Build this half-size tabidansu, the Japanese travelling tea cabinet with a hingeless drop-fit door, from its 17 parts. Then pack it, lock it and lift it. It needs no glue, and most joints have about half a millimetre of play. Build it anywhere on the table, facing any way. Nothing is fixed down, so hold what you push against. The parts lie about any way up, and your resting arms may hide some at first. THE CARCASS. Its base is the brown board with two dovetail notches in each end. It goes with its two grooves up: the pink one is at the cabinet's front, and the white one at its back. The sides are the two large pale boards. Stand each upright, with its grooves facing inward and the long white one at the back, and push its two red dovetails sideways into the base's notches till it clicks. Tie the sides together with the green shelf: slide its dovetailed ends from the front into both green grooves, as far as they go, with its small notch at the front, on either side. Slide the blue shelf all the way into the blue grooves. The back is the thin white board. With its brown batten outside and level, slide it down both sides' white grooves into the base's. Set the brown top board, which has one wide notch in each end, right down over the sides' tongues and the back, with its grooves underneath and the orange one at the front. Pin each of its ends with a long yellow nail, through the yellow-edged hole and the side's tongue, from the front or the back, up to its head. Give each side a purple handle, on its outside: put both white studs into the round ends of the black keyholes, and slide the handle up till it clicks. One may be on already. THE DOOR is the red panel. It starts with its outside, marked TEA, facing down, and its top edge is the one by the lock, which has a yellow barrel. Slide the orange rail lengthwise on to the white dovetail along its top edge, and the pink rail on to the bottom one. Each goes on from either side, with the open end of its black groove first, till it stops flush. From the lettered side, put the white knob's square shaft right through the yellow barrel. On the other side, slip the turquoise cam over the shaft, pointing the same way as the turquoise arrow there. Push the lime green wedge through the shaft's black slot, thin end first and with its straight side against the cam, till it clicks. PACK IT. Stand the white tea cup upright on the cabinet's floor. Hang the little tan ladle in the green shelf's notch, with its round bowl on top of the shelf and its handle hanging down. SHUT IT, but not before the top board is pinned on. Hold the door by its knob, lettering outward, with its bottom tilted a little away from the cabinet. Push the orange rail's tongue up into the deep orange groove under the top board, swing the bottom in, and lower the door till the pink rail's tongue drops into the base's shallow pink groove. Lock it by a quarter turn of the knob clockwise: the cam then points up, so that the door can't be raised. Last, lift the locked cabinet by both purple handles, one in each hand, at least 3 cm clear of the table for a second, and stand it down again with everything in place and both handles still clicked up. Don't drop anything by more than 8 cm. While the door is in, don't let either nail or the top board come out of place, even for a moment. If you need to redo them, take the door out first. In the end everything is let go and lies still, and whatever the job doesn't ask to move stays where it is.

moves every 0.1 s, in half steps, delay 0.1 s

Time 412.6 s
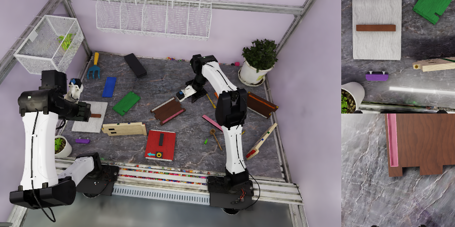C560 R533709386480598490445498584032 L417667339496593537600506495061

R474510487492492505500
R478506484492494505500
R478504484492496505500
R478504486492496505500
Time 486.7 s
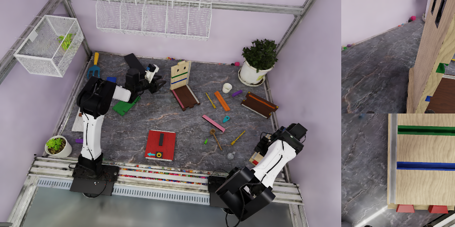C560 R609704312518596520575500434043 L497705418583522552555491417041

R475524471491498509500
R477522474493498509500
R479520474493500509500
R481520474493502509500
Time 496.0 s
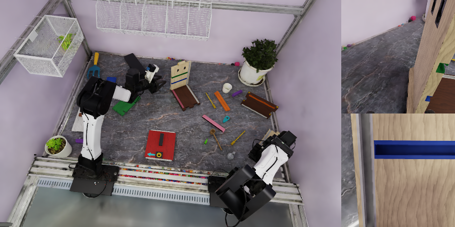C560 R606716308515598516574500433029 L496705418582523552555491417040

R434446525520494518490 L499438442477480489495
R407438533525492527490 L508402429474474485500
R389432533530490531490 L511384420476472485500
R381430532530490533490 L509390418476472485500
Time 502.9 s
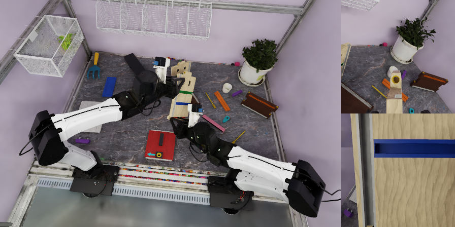C560 R509680342439529574572560536029 L515650372571522567568454443034

L512496515
L505496511
L501494508
L498492504
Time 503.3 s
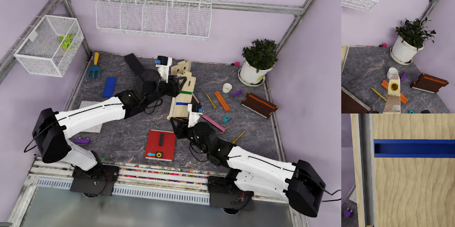C560 R509680342439529574572560536029 L517650374571522567568454443034

L500492504
L500492504
L498494504
hold
hold
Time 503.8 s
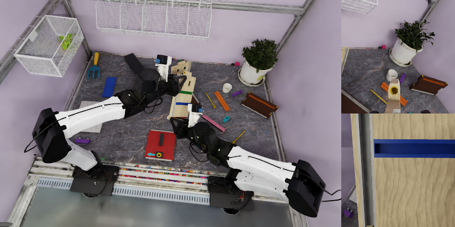C560 R509680342439529574572560536029 L517649374571521567568454443034

hold
hold
hold
hold
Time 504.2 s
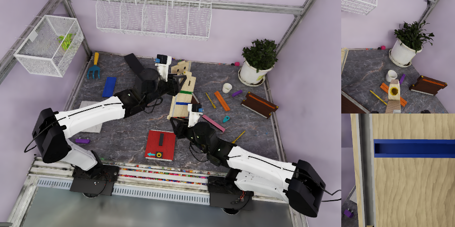C560 R509680342439528574572560536029 L517649374571520567567454442034

hold
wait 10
L500502498500500500466
L500502498500500500466
L502502498500500500487
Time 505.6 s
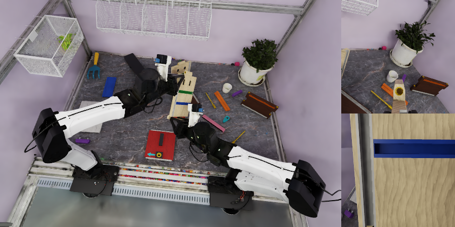C560 R509679342439528574572560536030 L517649375571520568568454443013

L504502496500502500489
L502502496500502500489
L502504498500500500489
L502502496
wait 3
R500502500500500500518
R500500500500500500518
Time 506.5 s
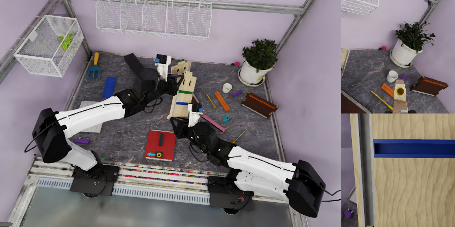C560 R509679342439528574572560536030 L517649375571520568568454443012

R500500500500500502517
hold
hold
hold
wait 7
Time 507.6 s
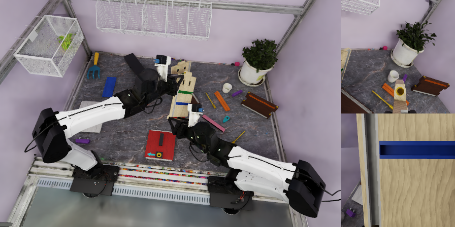C560 R509679342438528574571561536047 L516650375570520568568454443012

hold
hold
hold
hold
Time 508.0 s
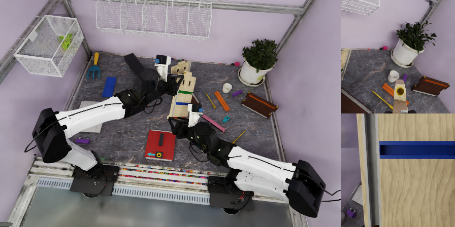C560 R509679342438527574570561536047 L516650375570520568568454443012

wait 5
R502504500
R502504500
R502504500
R500504498
R500504498
R500504500
R502504500
R502504500
hold
hold
hold
R507506491500500496500
R515508486497502494500
R522512481495504492500
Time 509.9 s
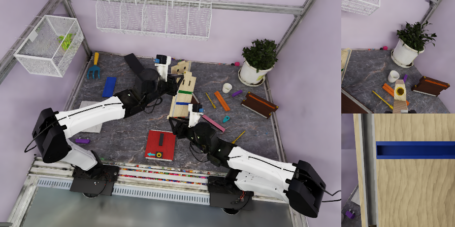C560 R510679342439527575571561536047 L516649375570520568568454443012

R524514477495504492500
R525522475489502493500 L498496504
R524538467483500490500 L499488506
R535548450473500491500 L499486506504498496490
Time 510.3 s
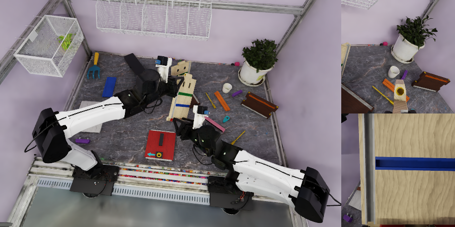C560 R515677340443526578573560533047 L517651374571523567569455443012

R543552433465498492500 L499486508504498496490
R534550442469498491500 L499486506504498496490
R533550436459494495500 L495488509512496501490
R532552426451490497500 L493488509521494508490
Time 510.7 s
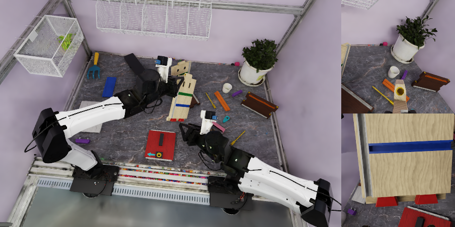C560 R521677333444531577572564527047 L517651374571523567568455443012

R541540421442490505509 L489494509530490517490
R543516419439492513509 L485504510537486526490
R542512427435494513505 L483524506538486534490
R541522433431496510500 L482540504539486540490
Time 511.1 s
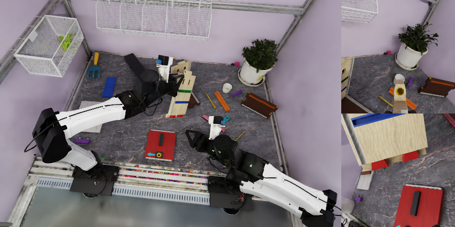C560 R528678325441541570567573514055 L516649375568518571572467439012

R537530435428494506500 L484548500537486544490
R531526434430492508500 L487548495537488546490
R523520437435488509500 L489548493537488546490
R515516438439484511500 L489552495537488546490
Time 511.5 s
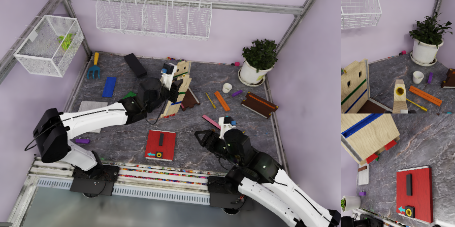C560 R536678321442554561563577490055 L515654374563517576578492438012

R506512445439486515500 L489558495536488548490
R498508448440486519500 L491562495536488548490
R493502458440488525500 L493566495534488551490
R490496467441492529500 L493570495534488551490
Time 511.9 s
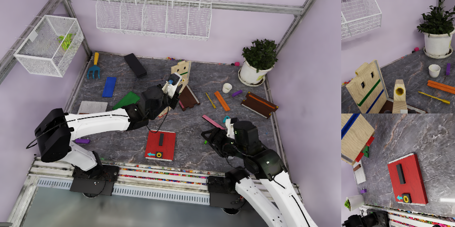C560 R542679319443565551557576467055 L515659371558515580578517441012

R487492477441494531500 L491568495534488551490
R484486482444496535500 L489566493534488551490
R483484490444498537500 L489564493534488553490
R481482496446500536500 L489564491534490551490
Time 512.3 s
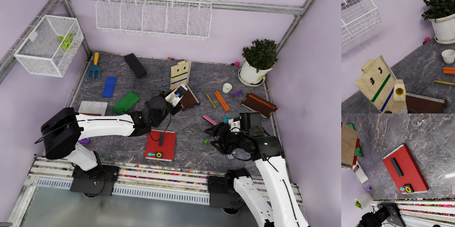C560 R544680322440571537547569444055 L515666369553513584574542447012

R478484504446502536500 L489564491534490553490
R477484511446504536500 L489566489534488553490
R476484521444508537500 L488564487534488553490
R475484527442510537500 L486564485534488551490
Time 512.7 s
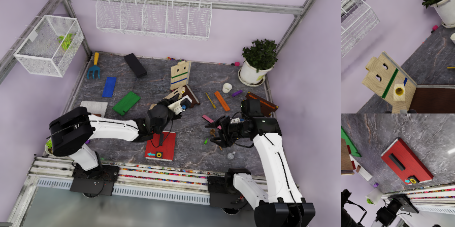C560 R545681327435572523537557426055 L516673367549510587563565457012

R472486535442512537500 L483564488534488553490
R470486542442514537500 L483562488534488553490
R467490546440516535500 L482562486532488553490
R466490552438518535500 L482562484532490551490
